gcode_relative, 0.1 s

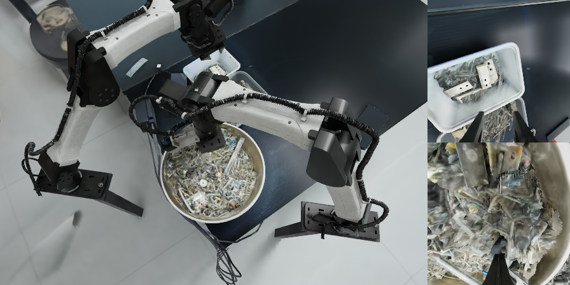R 143 6 107, 1 -2 -100, 89 46 0, 0. L 426 30 133, 28 -24 -93, 46 -81 35, 32. Camera -118 -46 770, 37 5 -93, 14 -99 0

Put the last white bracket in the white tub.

T1 G91 G1 X-0.5 Y0.6 Z-0.3
T2 G91 G1 X-9.4 Y12.1 Z10.6 A1.4 B1.5 C-0.3 S32.8
